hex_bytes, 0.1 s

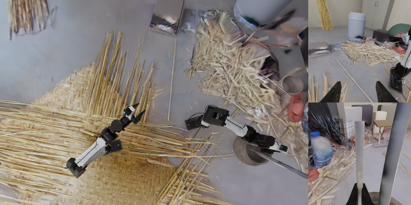R 755 1108 -99, 88 23 -42, -44 2 -90, 7. L -84 1043 156, 74 9 67, 67 -10 -73, 54. Camera 1480, 0 98 18, 100 0 0

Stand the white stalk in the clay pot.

800800800800800800FFF8008008008008008006CA
